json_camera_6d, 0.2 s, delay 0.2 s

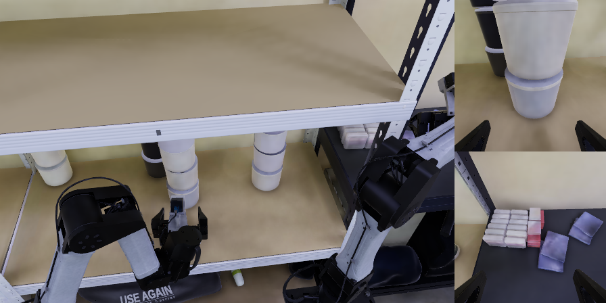R 489 -72 900, -11 -20 97, 99 -8 9, 95. L -124 163 1009, -6 -57 82, 100 -2 6, 94. Camera 880, 0 -71 -70
{"right": {"position": [0.489, -0.072, 0.900], "rotation": [-0.062, -0.976, -0.208, 0.992, -0.083, 0.095], "gripper": 0.095}, "left": {"position": [-0.124, 0.163, 1.009], "rotation": [0.022, -0.819, -0.573, 0.998, -0.017, 0.061], "gripper": 0.094}}

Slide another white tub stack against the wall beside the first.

{"right": {"position": [0.489, -0.072, 0.900], "rotation": [-0.062, -0.976, -0.209, 0.992, -0.083, 0.095], "gripper": 0.095}, "left": {"position": [-0.124, 0.140, 1.040], "rotation": [0.011, -0.819, -0.574, 0.998, -0.024, 0.054], "gripper": 0.095}}
